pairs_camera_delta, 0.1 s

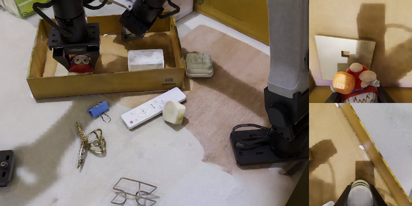R -66 -175 833, -45 38 81, 43 -70 57, 29. L -164 -86 744, 0 64 77, 99 -8 7, 49. Camera 566, -1 -64 -77

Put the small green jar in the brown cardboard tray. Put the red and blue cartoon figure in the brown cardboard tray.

R: position x=+7 y=+18 z=+8 rotation rx=-1.4 ry=+0.8 rz=-0.6 grip=-5 | L: position x=+2 y=+5 z=+8 rotation rx=+0.1 ry=+0.7 rz=+0.7 grip=-6
